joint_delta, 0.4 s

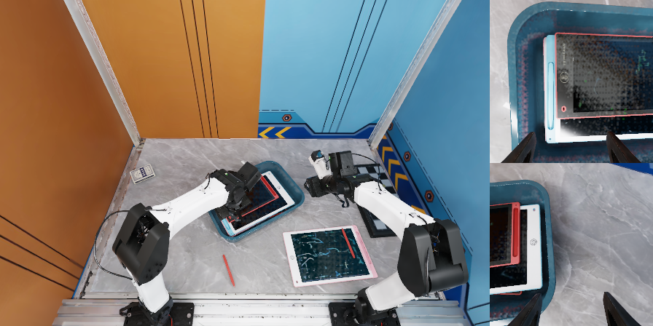R joints 12 89 62 -24 -7 -8, 400 -200 133, 58 25 -78, 39 -92 -1, 62. L joints -41 100 80 -57 -17 -70, 311 102 118, 34 8 -94, 50 -86 11, 70. Camera -126 54 875, 64 0 -77, 0 -100 0

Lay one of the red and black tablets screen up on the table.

R577612659354513544505 L500500500500500500501
